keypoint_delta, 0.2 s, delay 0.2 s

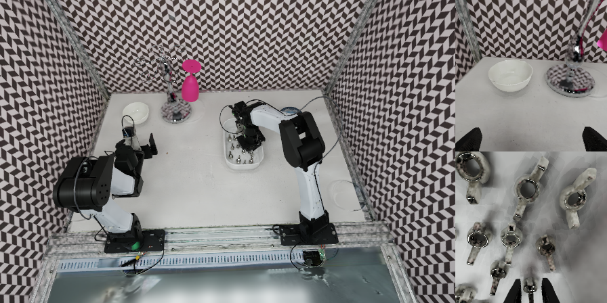R 109 865 551, 8 100 2, 90 -8 43, 21. L -341 768 543, -10 19 98, 99 -3 11, 91. Camera 891, 1 85 53, 100 -1 0

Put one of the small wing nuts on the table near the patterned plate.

R500500500518499510481502492 L500500500
